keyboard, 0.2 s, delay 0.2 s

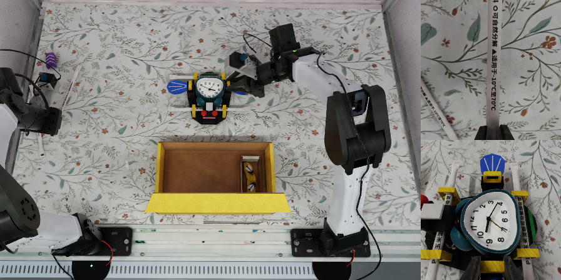R 64 802 430, -83 56 1, 2 0 100, 24. L -411 800 315, 2 96 29, 98 4 -18, 10. Camera 867, 1 95 31, 100 -1 0

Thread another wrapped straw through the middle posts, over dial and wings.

R> x9 L> d5 r2 w11 k1 e8 x3
